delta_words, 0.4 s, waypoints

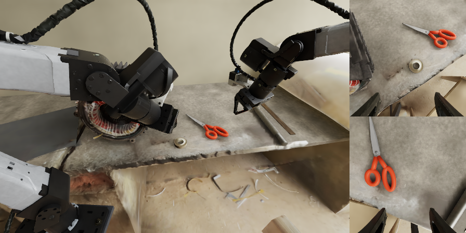R 236 312 461, -19 92 33, 86 -1 51, 61. L -43 274 354, 26 75 61, 91 3 -42, 73. Camera 417, -2 59 81, 100 3 0

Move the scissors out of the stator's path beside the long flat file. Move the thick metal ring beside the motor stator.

R left 62 down 26 away 14 ccw 6 close 9 L right 18 down 55 away 7 tipaway 2 cw 3 tipright 2 close 1
